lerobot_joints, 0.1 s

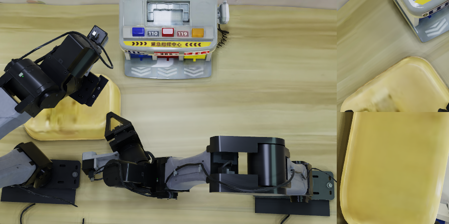R joints 91 117 53 26 52 -57, 123 130 43, 78 49 -40, 34 20 92, 65. L joints -42 61 61 -66 -14 -6, 206 189 187, 45 -6 -89, -49 -85 -19, 78. Camera -87 -10 1053, 24 1 -97, 4 -100 0
{"right_j1.pos": 90.8, "right_j2.pos": 117.1, "right_j3.pos": 53.1, "right_j4.pos": 25.7, "right_j5.pos": 51.8, "right_j6.pos": -57.3, "right_grip.pos": 71, "left_j1.pos": -41.6, "left_j2.pos": 61.4, "left_j3.pos": 60.9, "left_j4.pos": -65.9, "left_j5.pos": -13.8, "left_j6.pos": -6.0, "left_grip.pos": 84}

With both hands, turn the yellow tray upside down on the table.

{"right_j1.pos": 88.9, "right_j2.pos": 118.2, "right_j3.pos": 53.8, "right_j4.pos": 27.2, "right_j5.pos": 50.7, "right_j6.pos": -59.2, "right_grip.pos": 27, "left_j1.pos": -41.6, "left_j2.pos": 61.4, "left_j3.pos": 60.9, "left_j4.pos": -65.9, "left_j5.pos": -13.8, "left_j6.pos": -6.0, "left_grip.pos": 84}
